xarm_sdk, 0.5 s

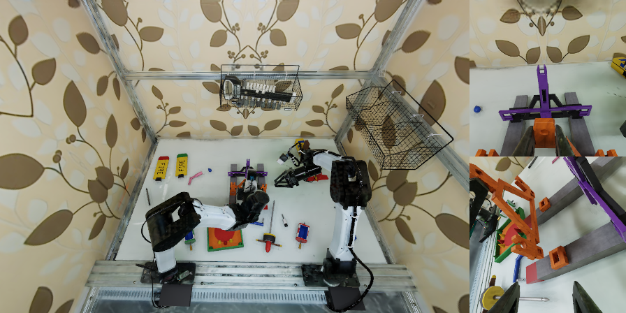R 359 -141 97, -15 89 -43, 75 -18 -63, 48. L 332 -9 167, 98 -2 -21, -3 -100 -3, 18. Camera -124 31 871, 64 3 -77, 2 -100 -2
right.set_servo_cartesian([359.1, -141.0, 97.2, -124.4, -39.8, 33.3])
right.set_gripper_position(426)
left.set_servo_cartesian([332.3, -9.4, 166.6, -172.0, -77.7, -9.6])
left.set_gripper_position(160)

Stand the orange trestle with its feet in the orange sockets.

right.set_servo_cartesian([355.9, -141.0, 96.4, -123.3, -39.6, 32.9])
right.set_gripper_position(433)
left.set_servo_cartesian([329.4, -8.3, 167.6, -185.1, -80.2, 4.7])
left.set_gripper_position(0)
